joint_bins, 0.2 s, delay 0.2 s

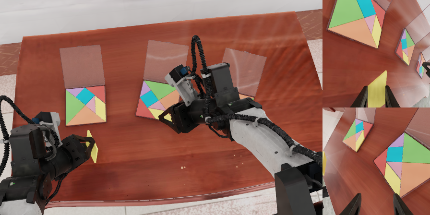R joints 18 91 48 -16 -36 -4, 306 -27 80, 22 69 -69, 60 -66 -46, 47. L joints 7 48 20 -26 29 -31, 227 176 76, 57 -41 -71, 27 -72 64, 25. Camera 6 -6 858, 38 0 -93, 0 -100 0

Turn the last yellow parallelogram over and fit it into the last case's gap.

123 120 115 145 116 160 130 123 135 123 155 146 101 39
